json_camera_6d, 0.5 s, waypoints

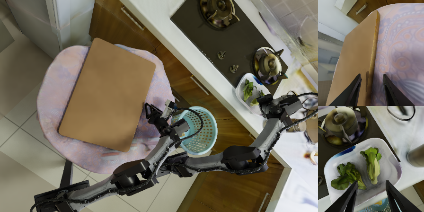R 527 -18 1035, 19 -26 95, 41 90 16, 57. L -47 0 991, -52 -77 38, 43 15 89, 46. Camera 969, 38 -5 -92
{"right": {"position": [0.527, -0.018, 1.035], "rotation": [0.892, -0.355, -0.279, 0.408, 0.899, 0.161], "gripper": 0.057}, "left": {"position": [-0.047, 0.000, 0.991], "rotation": [0.740, -0.623, -0.253, 0.433, 0.153, 0.888], "gripper": 0.046}}

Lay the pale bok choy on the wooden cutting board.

{"right": {"position": [0.527, -0.018, 1.035], "rotation": [0.892, -0.355, -0.279, 0.408, 0.899, 0.161], "gripper": 0.056}, "left": {"position": [-0.029, 0.005, 0.913], "rotation": [0.771, -0.620, -0.145, 0.327, 0.190, 0.926], "gripper": 0.046}}
